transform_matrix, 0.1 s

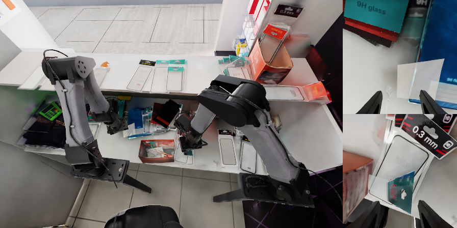R 182 -19 -274, 1 14 -99, 34 -93 -13, 56. L 259 378 -285, 20 10 -97, 44 -90 0, 55. Camera -83 -8 474, 52 11 -84, 12 -99 -6
right matrix: 0.941 0.338 0.009 0.182 0.333 -0.932 0.141 -0.019 0.056 -0.130 -0.990 -0.274; gripper: 0.056
left matrix: 0.876 0.437 0.204 0.259 0.425 -0.899 0.104 0.378 0.229 -0.005 -0.973 -0.285; gripper: 0.055

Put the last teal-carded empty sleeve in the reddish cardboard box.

right matrix: 0.944 0.330 -0.001 0.182 0.327 -0.933 0.152 -0.022 0.049 -0.144 -0.988 -0.273
left gripper: 0.056
